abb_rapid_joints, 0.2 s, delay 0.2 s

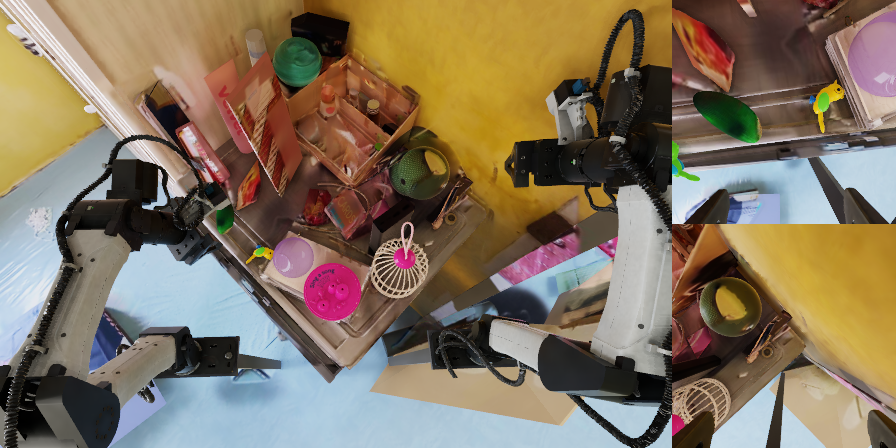R joints -12 76 98 -84 -7 -12, 272 -346 314, 49 3 -87, 4 -100 -1, 94. L joints -1 67 54 -61 20 50, 230 249 143, 24 -35 -90, -80 -60 2, 68. Camera -35 -1 849, 36 -1 -93, -3 -100 0
T_ROB_R: MoveAbsJ [-11.9,75.6,97.9,-83.8,-7.2,-12.1], vmax, fine, tool0;
T_ROB_R: g_MoveTo 94.0;
T_ROB_L: MoveAbsJ [-0.6,67.1,53.7,-61.3,20.5,49.8], vmax, fine, tool0;
T_ROB_L: g_MoveTo 68.3;

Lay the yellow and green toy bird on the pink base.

T_ROB_L: MoveAbsJ [-7.5,72.5,46.2,-51.9,25.9,62.7], vmax, fine, tool0;
T_ROB_L: g_MoveTo 62.4;
